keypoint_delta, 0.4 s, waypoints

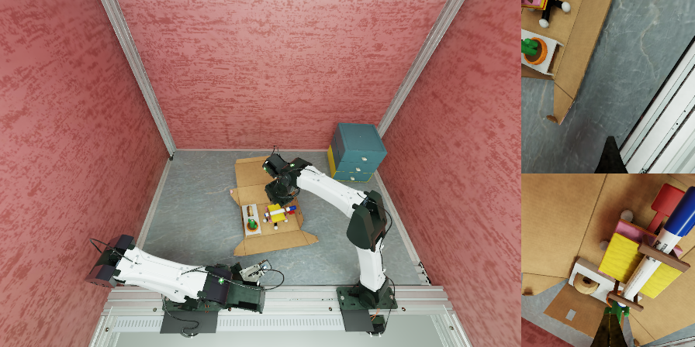R 63 731 452, -23 97 11, 58 23 -78, 0. L -37 770 187, 25 84 48, 51 30 -80, 0. Camera 869, 1 77 64, 100 -2 0

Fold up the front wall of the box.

R506516506522504512518503509 L534536533472497519483489520
